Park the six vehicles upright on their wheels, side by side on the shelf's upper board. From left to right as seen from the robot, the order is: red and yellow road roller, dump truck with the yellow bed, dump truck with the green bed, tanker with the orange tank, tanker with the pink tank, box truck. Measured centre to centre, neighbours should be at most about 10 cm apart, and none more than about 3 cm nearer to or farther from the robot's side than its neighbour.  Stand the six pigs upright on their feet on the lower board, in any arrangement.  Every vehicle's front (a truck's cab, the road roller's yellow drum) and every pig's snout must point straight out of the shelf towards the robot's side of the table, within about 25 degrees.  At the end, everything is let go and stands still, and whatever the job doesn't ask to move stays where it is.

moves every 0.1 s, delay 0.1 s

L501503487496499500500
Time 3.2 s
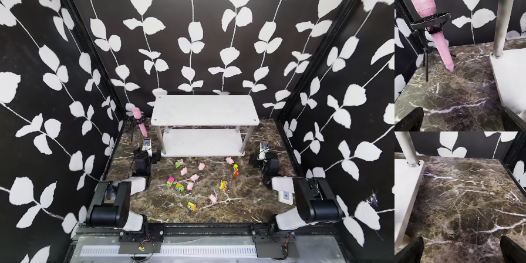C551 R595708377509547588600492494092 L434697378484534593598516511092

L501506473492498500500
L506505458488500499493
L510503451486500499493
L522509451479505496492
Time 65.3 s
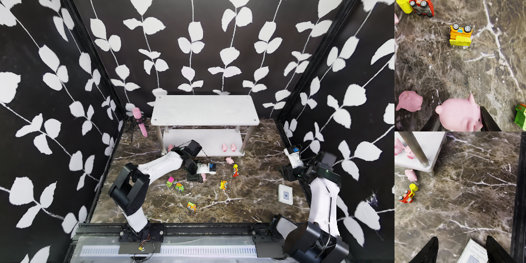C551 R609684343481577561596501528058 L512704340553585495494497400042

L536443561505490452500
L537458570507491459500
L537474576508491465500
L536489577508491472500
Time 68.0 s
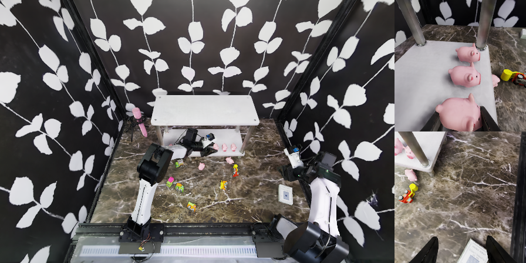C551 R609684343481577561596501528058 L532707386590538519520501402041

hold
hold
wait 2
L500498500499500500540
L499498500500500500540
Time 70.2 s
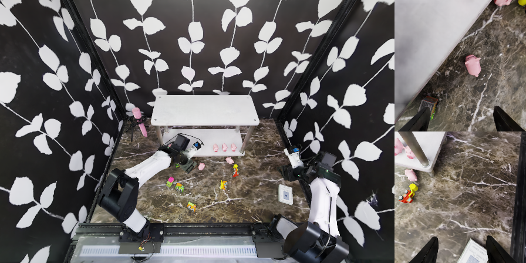C551 R609684343481577561596501528058 L494703356532590529567500426074

L462504444469468530495
L465503447467469528500
L471507452466472524500
L476507456467474519500
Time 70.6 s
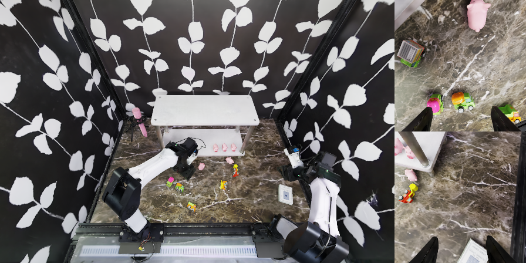C551 R609684343481577561596501528058 L487703341504600505584499446069

L482510465473480514500
L486513473479485511500
L490511485488493507500
L493509496496499505500
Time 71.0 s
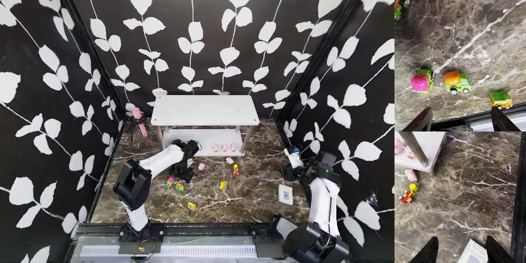C551 R609684343481577561596501528058 L483708334494598483592499462069

L495504497499501503500
L495504497499501503500
L494503495498500504500
L494501495497500504500
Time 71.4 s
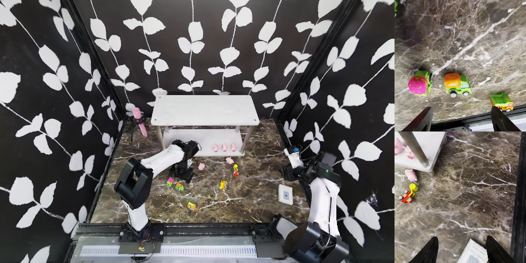C551 R609684343481577561596501528058 L483709334494598482593498462069

L494501495497500504500
L494501495497500504500
L494501495497500504500
L495501495497500504500
L496501496498501503500
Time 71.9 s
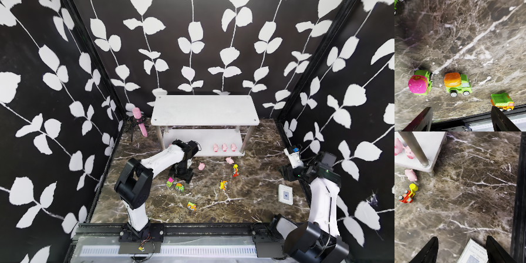C551 R609684343481577561596501528058 L483709333494598481593499462069

L497500498
hold
hold
hold
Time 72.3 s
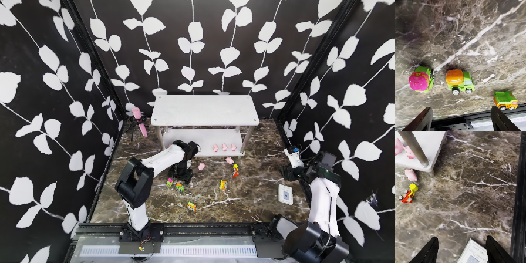C551 R609684343481577561596501528058 L482709333491597479593501462069

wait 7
L504514504503500498500
L507528507506500496500
L504538503504500497500
L501541499502500498500
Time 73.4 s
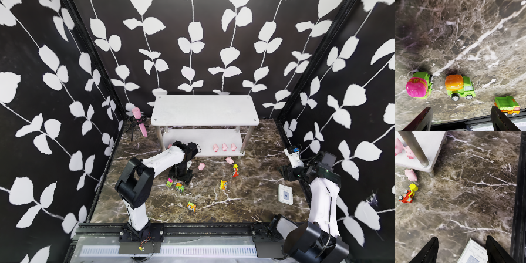C551 R609684343481577561596501528058 L482712333492598481593500462069

L500533498
L500526497501500499500
L499515497500500500500
L499509496
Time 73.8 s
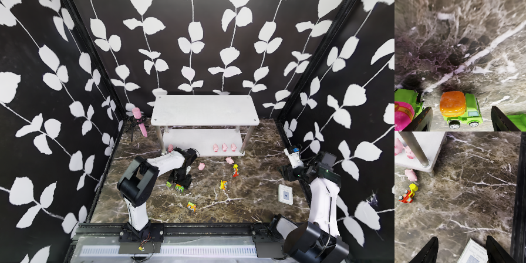C551 R609684343481577561596501528058 L481722331492598481593500462069

L498506495499500501495
L498506495499500501495
L499504497499500500494
L499504497499500500494
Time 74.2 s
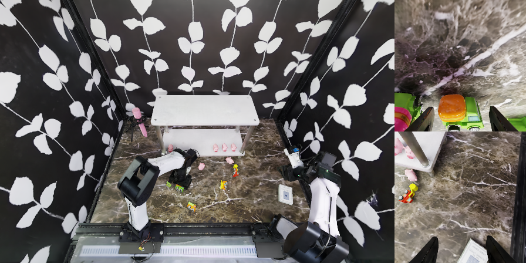C551 R609684343481577561596501528058 L481723331492598481593500462064

L499504497499500500494
L499504497499500500494
L499504497499500500494
L499504498499500500494
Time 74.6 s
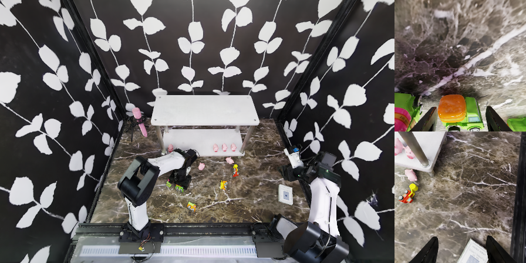C551 R609684343481577561596501528058 L481723331492598481593500462057

L500502499500500500494
L501501500500500500494
L500500500500500500494
L501500500500500500494
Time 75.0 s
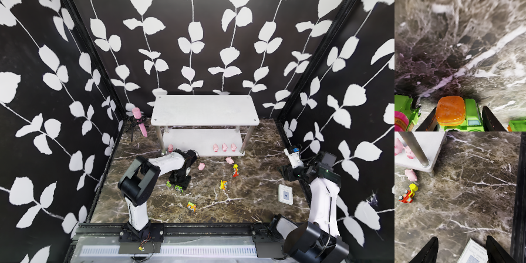C551 R609684343481577561596501528058 L480724330491598480593501462049

L501500500500500500495
L501500500500500500495
L498482497500502501507
L495464494500505502500
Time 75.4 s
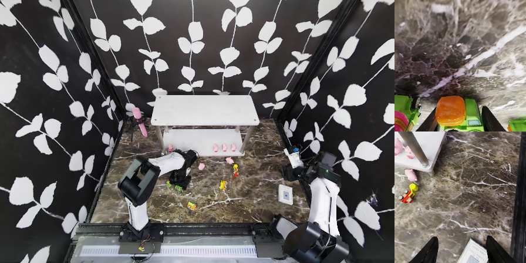C551 R609684343481577561596501528058 L480724330491598480592501462048

L498441498507511500500
L503422505516516496500
L508412509521518491500
L509411509521519489500
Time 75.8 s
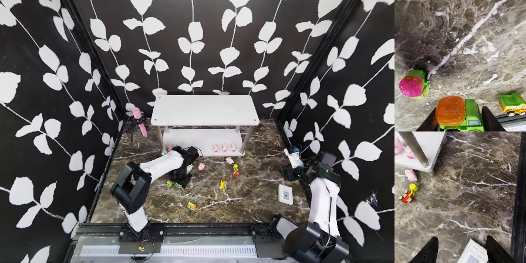C551 R609684343481577561596501528058 L481713330491599486589501455048

L510414510520518487500
L511417511518518485500
L513419513518518484500
L515419514517518483500
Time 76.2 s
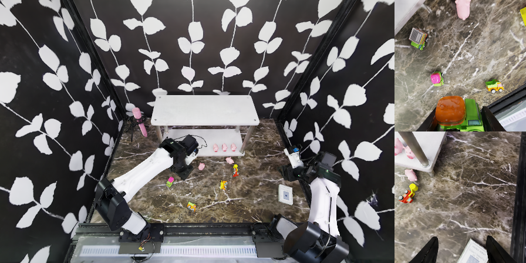C551 R609684343481577561596501528058 L487683335508599511578501438048

L517421516516518481500
L517422519516518480500
L518423521516518479500
L522425522516519478500
